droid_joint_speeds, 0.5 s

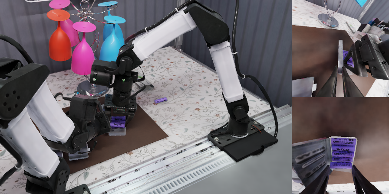R joints 58 112 77 -45 3 85, 214 29 36, 12 12 -99, -43 -89 -16, 51. L joints -52 74 5 42 -12 -32, 214 88 61, 70 -56 -44, -41 -82 40, 9. Camera -498 322 621, 74 -42 -54, -49 -87 0

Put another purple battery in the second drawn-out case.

[0.00, 0.00, 0.00, 0.00, 0.00, 0.00, 0.50, 0.00, 0.00, 0.00, 0.00, 0.00, 0.00, 0.95]
